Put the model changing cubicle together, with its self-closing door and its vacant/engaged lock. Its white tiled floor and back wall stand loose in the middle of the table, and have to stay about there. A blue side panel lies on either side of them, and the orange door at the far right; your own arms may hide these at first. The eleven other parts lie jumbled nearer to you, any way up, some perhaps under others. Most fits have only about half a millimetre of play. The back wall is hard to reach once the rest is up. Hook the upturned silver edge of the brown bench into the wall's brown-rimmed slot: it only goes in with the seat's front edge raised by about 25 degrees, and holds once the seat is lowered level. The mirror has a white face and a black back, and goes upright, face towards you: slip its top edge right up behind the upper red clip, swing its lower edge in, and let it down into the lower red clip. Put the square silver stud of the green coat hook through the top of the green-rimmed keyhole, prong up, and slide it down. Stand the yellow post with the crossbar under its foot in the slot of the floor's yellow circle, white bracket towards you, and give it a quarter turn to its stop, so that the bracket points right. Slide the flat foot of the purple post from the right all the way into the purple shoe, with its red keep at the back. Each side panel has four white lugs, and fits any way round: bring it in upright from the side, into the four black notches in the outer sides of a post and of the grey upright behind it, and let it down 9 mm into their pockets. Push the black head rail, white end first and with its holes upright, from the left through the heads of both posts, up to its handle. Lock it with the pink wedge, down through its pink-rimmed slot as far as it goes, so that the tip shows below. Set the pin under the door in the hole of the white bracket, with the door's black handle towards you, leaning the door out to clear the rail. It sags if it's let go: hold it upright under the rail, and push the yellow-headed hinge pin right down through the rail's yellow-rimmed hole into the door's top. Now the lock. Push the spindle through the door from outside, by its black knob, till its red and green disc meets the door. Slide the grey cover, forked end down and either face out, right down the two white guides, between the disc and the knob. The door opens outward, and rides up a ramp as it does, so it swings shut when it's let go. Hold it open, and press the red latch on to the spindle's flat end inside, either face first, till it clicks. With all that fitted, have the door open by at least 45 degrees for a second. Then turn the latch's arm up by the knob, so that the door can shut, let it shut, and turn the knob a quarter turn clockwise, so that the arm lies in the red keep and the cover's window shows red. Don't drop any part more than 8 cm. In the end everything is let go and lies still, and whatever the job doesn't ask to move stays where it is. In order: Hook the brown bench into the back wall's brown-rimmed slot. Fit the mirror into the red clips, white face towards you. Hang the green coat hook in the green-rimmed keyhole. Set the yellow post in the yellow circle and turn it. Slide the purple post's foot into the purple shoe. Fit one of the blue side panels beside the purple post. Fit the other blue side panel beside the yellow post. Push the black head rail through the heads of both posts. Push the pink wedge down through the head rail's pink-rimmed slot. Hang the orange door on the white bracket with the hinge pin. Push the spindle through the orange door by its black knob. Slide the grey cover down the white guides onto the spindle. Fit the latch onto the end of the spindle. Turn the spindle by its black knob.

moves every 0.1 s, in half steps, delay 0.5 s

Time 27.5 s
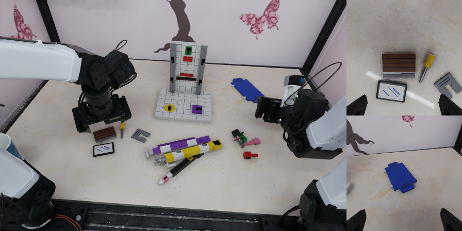C544 R586617391511528595599508486094 L455617363489595528592499539092

hold
hold
hold
L503512510502502498494
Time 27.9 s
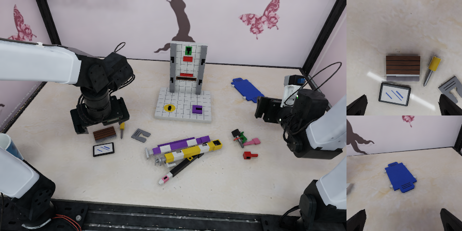C544 R586617391511528595599508486094 L453619363487595529592500540092

L506524522506504496494
L500546530504504496489
L498564532502506496492
L496570528498506498495
L500566520498506498500
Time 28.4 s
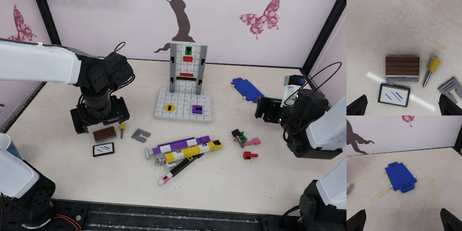C544 R586617391511528595599508486094 L453619363487595529592500540091

L505546514498506496500
L507532508496506496500
L508518505496504496500
L508514501496504496500
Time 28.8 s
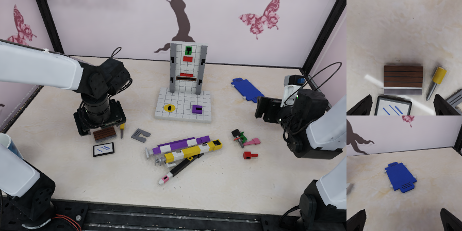C544 R586617391511528595599508486094 L451626366487594530591499542079

L508512499496504496500
L508510497496504498500
L508510497494504498500
L508510495494504498500
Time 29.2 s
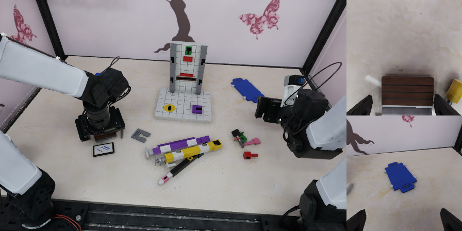C544 R586617391511528595599508486094 L449632368486595530591500541079

L508508495496504498500
L508502499
L506500500
hold
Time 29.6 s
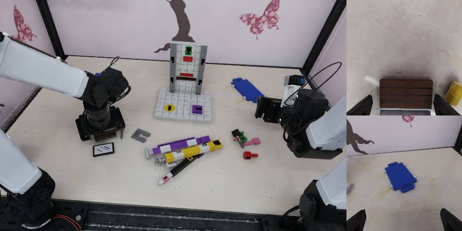C544 R586617391511528595599508486094 L449633368487594530591500541079

hold
hold
L500500502500500500460
L500500502500500500460
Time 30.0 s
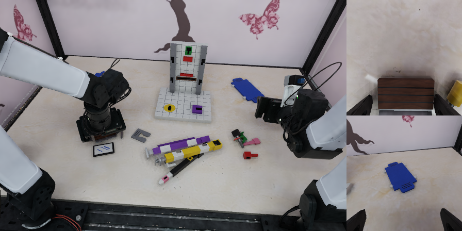C544 R586617391511528595599508486094 L450634368487595528592500540079

L500500502500500500460
L500500502500500500460
L500500502500500500460
hold
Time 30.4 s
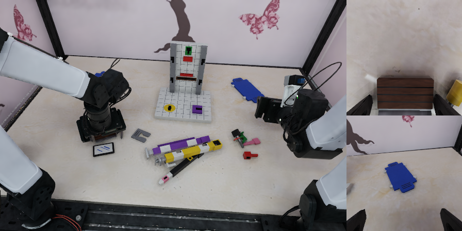C544 R586617391511528595599508486094 L450634368488595528592500540072

hold
hold
hold
L500496496498500500490
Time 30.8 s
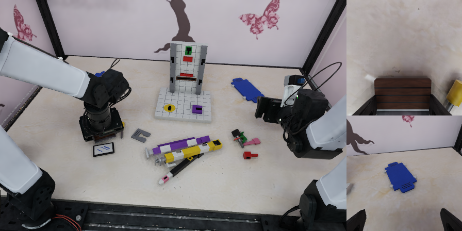C544 R586617391511528595599508486094 L450634368488595528592500540065

L497492492496500502490
L495476488494502502490
L493462487492502503490
R478506502496490504500 L500440494496514504490
R456510503493480511500 L508422499500524502490
R414510505487460519487 L525418508504552504490
R376504508484444525487 L537424511507574508490
R338486505483428533480 L551438512511602513490
R319472498481420538487 L561446513515620517490
R312464476477414540480 L568446517522630520490
